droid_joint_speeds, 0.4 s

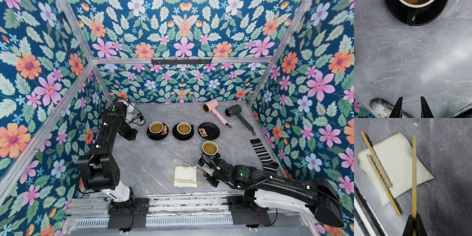R joints 60 54 28 -29 3 4, 132 -95 79, 32 45 -83, 83 -56 2, 5. L joints 4 90 84 -73 9 41, 317 308 173, 16 -12 -98, -61 -79 0, 21. Camera -126 67 876, 64 -2 -77, -2 -100 0

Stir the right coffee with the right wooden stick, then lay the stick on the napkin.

[-0.23, 0.22, -0.11, 0.26, -0.30, -0.41, 1.00, 0.00, 0.00, 0.00, 0.00, 0.00, 0.00, 0.77]
